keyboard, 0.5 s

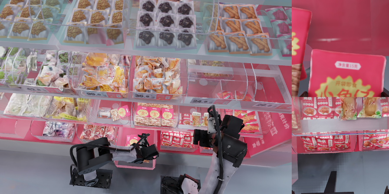R 287 669 250, 6 88 48, 99 -1 -11, 92. L 18 998 272, 17 91 39, 98 -13 -11, 72. Camera 1065, 2 82 57, 100 -2 0

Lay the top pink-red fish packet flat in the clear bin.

L> a2 f2 x3
